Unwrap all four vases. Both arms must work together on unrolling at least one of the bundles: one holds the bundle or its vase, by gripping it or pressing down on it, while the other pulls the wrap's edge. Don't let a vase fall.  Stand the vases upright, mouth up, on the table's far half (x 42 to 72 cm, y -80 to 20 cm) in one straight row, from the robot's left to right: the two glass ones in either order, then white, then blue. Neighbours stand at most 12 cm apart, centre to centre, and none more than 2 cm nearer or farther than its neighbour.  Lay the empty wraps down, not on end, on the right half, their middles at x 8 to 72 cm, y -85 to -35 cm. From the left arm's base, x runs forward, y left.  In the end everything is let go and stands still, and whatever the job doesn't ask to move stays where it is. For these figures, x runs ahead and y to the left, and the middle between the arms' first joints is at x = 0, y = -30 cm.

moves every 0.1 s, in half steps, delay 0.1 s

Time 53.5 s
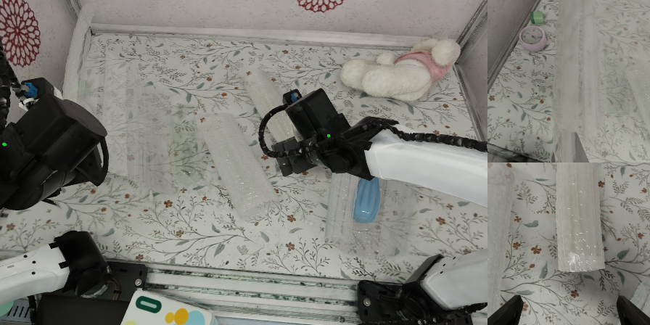C558 R532651350487581558592488536088 L434615326489573568598495521005

R476514497513498526500
R476514505512498523500
R479516504508498518500
R481518500504498516500
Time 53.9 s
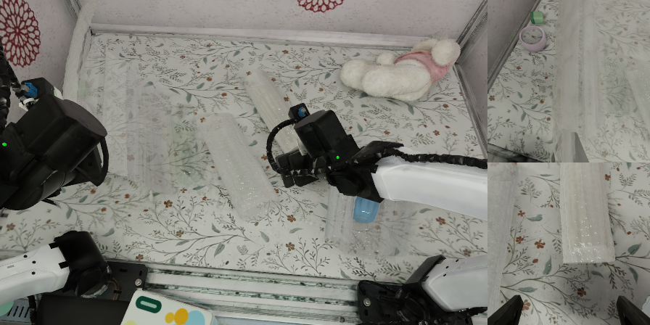C558 R532655348481577561593494536088 L434615326489573568598495521005

R484520500504498514500
R488522497502500513500
R489526496501500510500
R489524496501500510500
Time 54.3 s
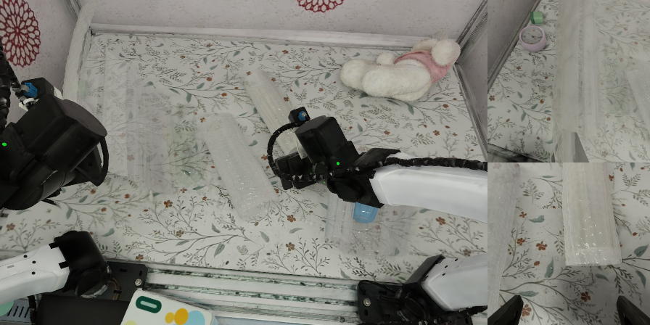C558 R531658348479575563593496536088 L434615326489573568598495521005

R489518496501498510500
R491514495501498510500
R490508497501498510500
R491508495499500509500
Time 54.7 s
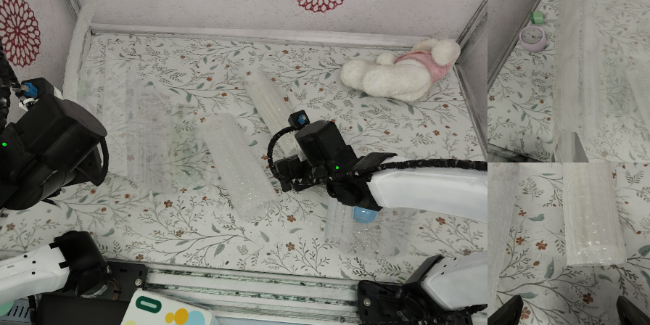C558 R531659348478574563593496537088 L434615326489573568598495521005

R493508496499500506500
R494508494499500506500
R494508494
R496506495
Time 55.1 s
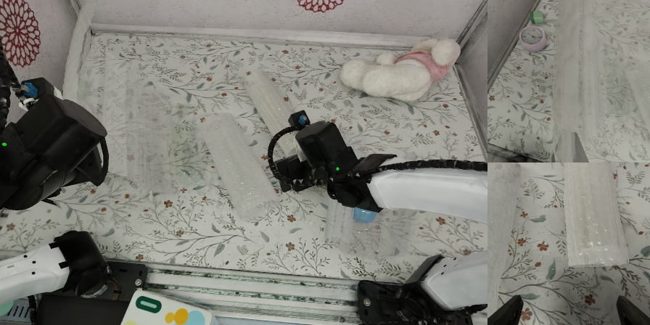C558 R530659348477574563593498536088 L434615326489573568598495521005

R495502497
R498502499
R498500499
hold
